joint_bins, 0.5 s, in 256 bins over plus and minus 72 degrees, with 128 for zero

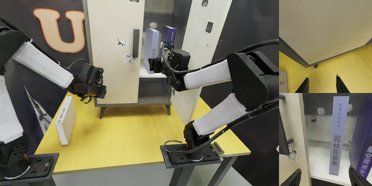R joints 15 65 27 41 2 -1, 370 -218 460, 97 22 6, 22 -98 3, 73. L joints -42 94 43 15 -19 -11, 358 70 278, 79 -25 -56, -33 -94 -3, 41. Camera -320 -17 683, 84 -15 -52, -14 -99 7

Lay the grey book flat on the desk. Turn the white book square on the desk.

130 145 130 149 138 127 201 142 119 131 95 134 126 171
